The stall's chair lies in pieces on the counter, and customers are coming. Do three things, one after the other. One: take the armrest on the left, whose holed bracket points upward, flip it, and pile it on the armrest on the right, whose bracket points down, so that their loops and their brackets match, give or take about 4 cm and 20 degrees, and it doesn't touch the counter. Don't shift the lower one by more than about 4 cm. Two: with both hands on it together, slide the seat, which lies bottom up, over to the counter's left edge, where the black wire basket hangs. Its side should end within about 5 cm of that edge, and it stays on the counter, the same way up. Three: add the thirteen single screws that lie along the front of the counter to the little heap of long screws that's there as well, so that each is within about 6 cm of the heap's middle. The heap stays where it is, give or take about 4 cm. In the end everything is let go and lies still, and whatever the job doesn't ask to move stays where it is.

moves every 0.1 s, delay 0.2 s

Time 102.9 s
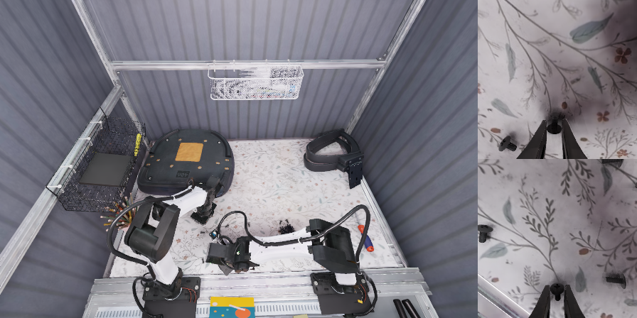C550 R490719305478594525577501564014 L462718343485599509549500587014

R523479507494505497490 L516470490499507494490
R535478514492506498490 L520470489500507494490
R542478519491507500490 L523474490501506493490
R547487520491507500490 L521487486500505494490
R549498517490505498490 L519495486498503495490
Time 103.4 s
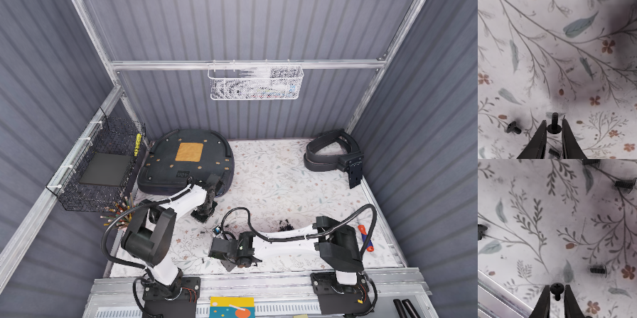C550 R495714308479595523580503560014 L464712343488599510552498585014

R548503515490502498490 L520495490499502495490
R546502515490501499490 L520494492500501495490
R545500515490501500490 L521493494500501494490
R543499514490501501490 L522493495500501494490
R543500513490500500490 L522494495500501494490
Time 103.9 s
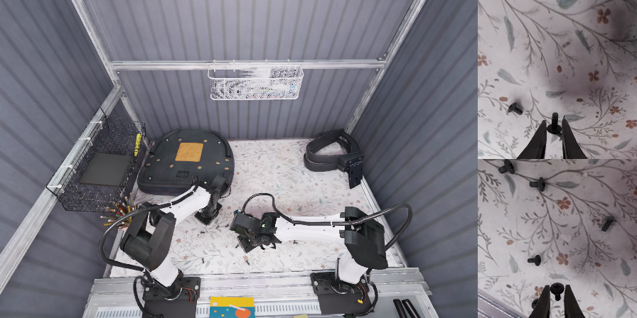C550 R511711319480596518586509550014 L469711340490599509557498582014

R544502512490500500490 L522495495500501494490
R544502511490499500490 L521497494499500495490
R544502509489499501490 L521497494499500495490
R543502508489499501490 L521498495499500495490
R542502508489499501490 L521499494499501495490
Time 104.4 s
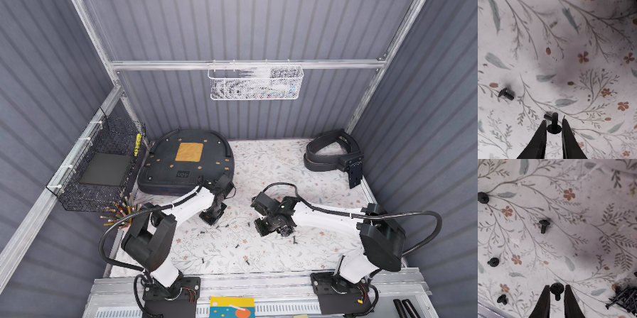C550 R527710330479597512590514541014 L474709339493599510559496581014

R542502506489499501490 L521500495498501495490
R541506505489498502490 L523500494498501495490
R540509505489498503490 L524499495498501495490
R532510500490497503490 L521499494499501495490
R519516492491496502490 L523499493499501495490
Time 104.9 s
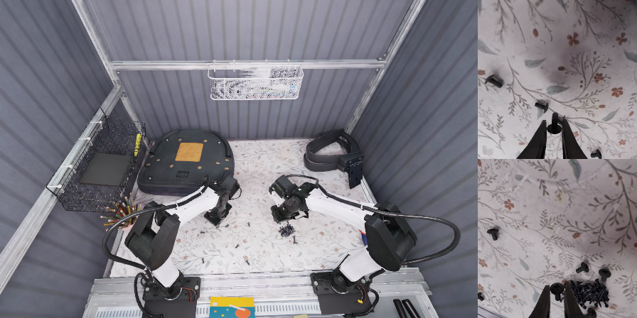C550 R544709340479598507593518532014 L479709339495599510561495579014

R507523485492494502490 L524499493498501495490
R501526482492494501490 L528499493498501494490
R500524485493496502490 L529499493498501494490
R498515489495497503514 L536499489498502493490
R498509490496497503509 L545498487498503493490
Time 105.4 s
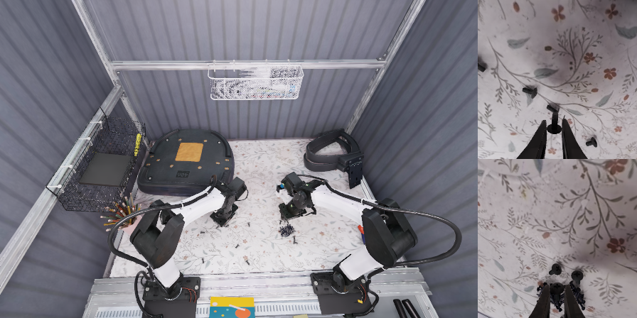C550 R551714342479598503593519531014 L486709338498599510563494577014

R498507490496497503508 L540498488498503493490
R500499488495497502500 L542498488498503493490
R500492488495497502500 L542499487497502492490
R500484488494498502500 L549498486497503492490
R499484490495498502500 L540499486497503493490
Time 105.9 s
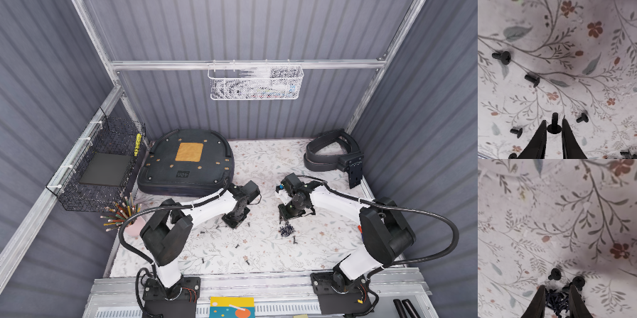C550 R550715342478598503593520532024 L499708335503600509567491573014

R510485491496499503510 L540498486497502492490
R523490489495500503510 L542498486497502492490
R532492488495501502506 L549497485497503492490
R526496486495500502500 L541498485497503493490
R526501482493498502500 L540498484497503493490
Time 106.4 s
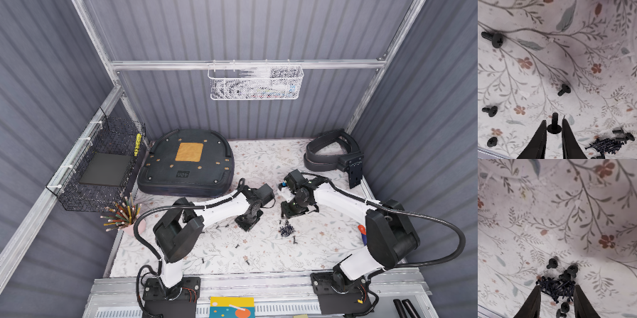C550 R554710343478598503593520530033 L513708332508599508571488570014

R529504481492498502500 L541498484497503493490
R535504482492499502500 L549498484497504492490
R527503482494499502500 L540498484496504493490
R525502482494498503500 L539498483496504493490
R526502482494498504500 L540497483496504493490
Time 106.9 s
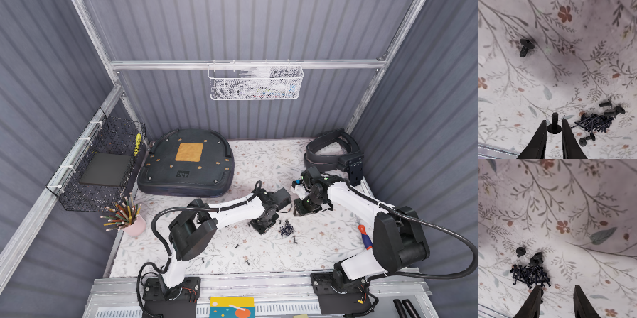C550 R567708344479598503595519525033 L528708329514599507574484565014

R532503483493499504500 L548497482496504493490
R523503482494498504500 L539498482496504494490
R524503481494497504500 L537504481496504494490
R527502481494498504500 L536508482496504494490
R530502482494499505500 L539509483496504494490
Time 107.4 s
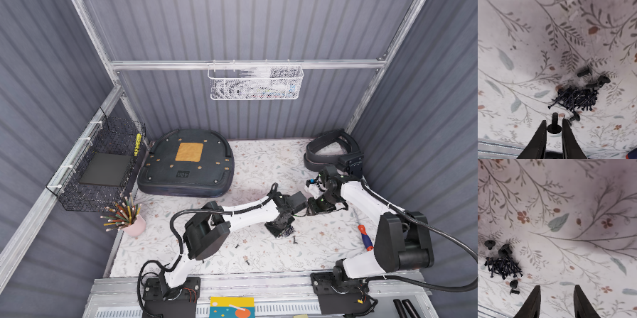C550 R580708345480598503596519520033 L542708326520598505577481561014

R533502483494499505500 L531511485496503494490
R532501484494498505500 L520512488497501495490
R529500486494498505500 L512510491497500495490
R514500489495497505500 L510511492497500495490
R501500489496495505500 L507514492497500497490
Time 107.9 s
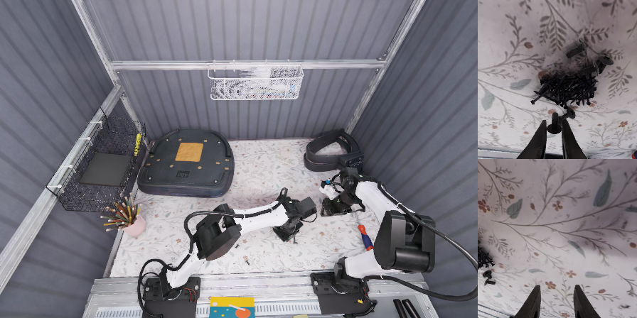C550 R596708343480598503597519514033 L550712324522597503579480558014

R494501488496495505500 L506512492497500497514
R493501489496496505500 L507508492497500497510
R493501489496498505500 L506493491497500497508
R493501490496498505500 L506480491497500497500
R492501490495498505500 L492479489497502498510
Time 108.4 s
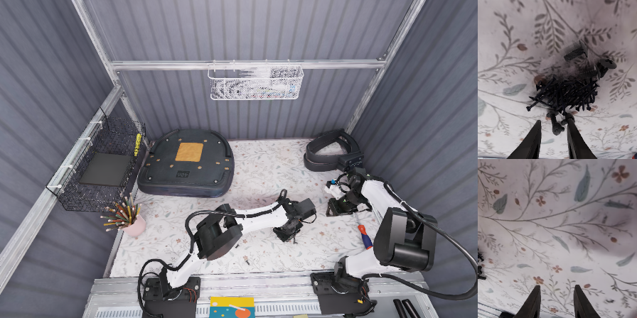C550 R600708343480598502597519516033 L551715324523597504579479558024

R492501490496498505500 L478480486498504499510
R493501490496498505500 L466483482498506500506
R481502489496499504500 L461481482499507499500
R469503489496499503500 L462481485500508498500
R458504489496499502500 L462485487500508498500
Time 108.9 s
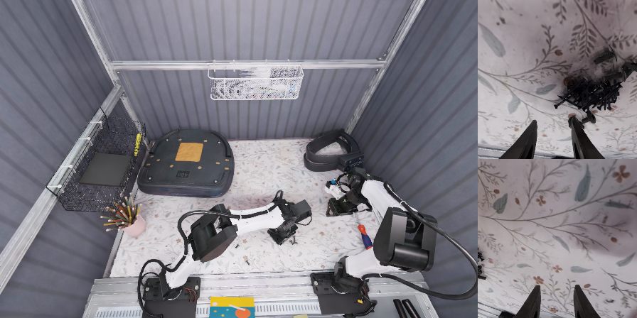C550 R600708343480598502597519516033 L542713320518598501581484556033

R468504488496501502500 L476489491500507496500
R470505487496503501500 L477491491500507496500
R470506487496504500500 L473492490500507496500
R463507487496503499500 L465492488500508498500
R473506488496503499500 L476490491501506496500
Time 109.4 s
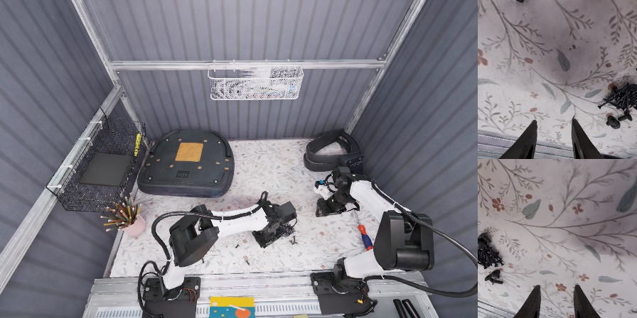C550 R588708343481598501596519520033 L527711317514599500586488550033

R475506489496505499500 L476490491501507496500
R474506489496505498500 L471494490501507498500
R467507488496504498500 L462496488501508499500
R475507488496503498500 L473495492501506498500
R477508490495504498500 L472495492501507499500
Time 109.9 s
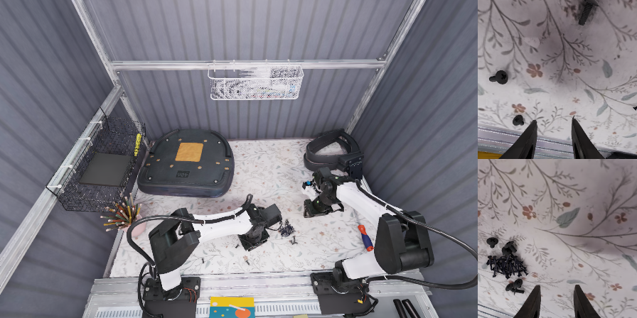C550 R575709342483599501597516520033 L513710314512599499589490544033

R475509492495505497500 L468496491501507500500
R467508492496503497500 L458498488501508501500
R475505496497503498500 L468497491501506500500
R475503498498504498500 L469497491501507500500
R474504498498505497500 L465499490500507501500
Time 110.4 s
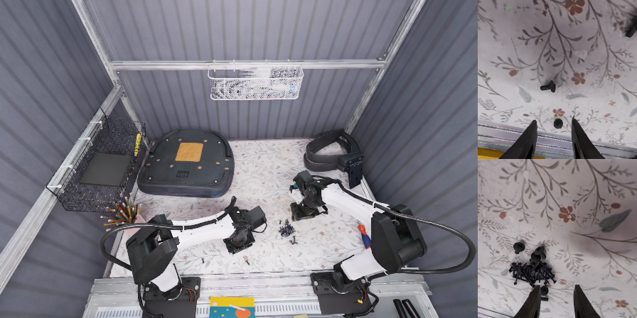C550 R562711340487599499597513521033 L499709311510600499592491537033

R467505496498503497500 L457501487500508502500
R476505495498503498500 L468500490500507501500
R477505496498504497500 L468500489500507502500
R475505496497504497500 L464502488500508503500
R467505496497502496500 L455503487500508503500
